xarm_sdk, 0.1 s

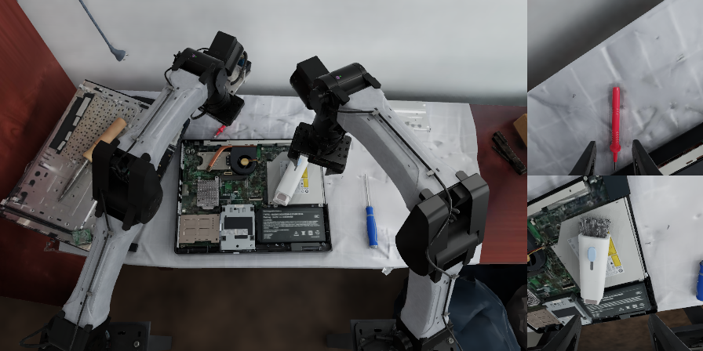R 333 -124 129, -8 6 -99, -31 -95 -3, 63. L 503 64 48, 22 -12 -97, -55 -84 -2, 35. Camera 4 5 852, 39 -4 -92, -1 -100 4
right.set_servo_cartesian([333.5, -124.3, 128.6, -178.1, 5.5, -18.1])
right.set_gripper_position(566)
left.set_servo_cartesian([502.8, 64.0, 47.8, -178.6, -14.3, -33.7])
left.set_gripper_position(315)

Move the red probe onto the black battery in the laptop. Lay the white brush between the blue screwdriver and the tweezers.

right.set_servo_cartesian([338.5, -107.4, 118.7, -179.5, 5.2, -23.3])
right.set_gripper_position(571)
left.set_servo_cartesian([504.2, 65.2, 35.8, -179.5, -13.8, -34.4])
left.set_gripper_position(305)
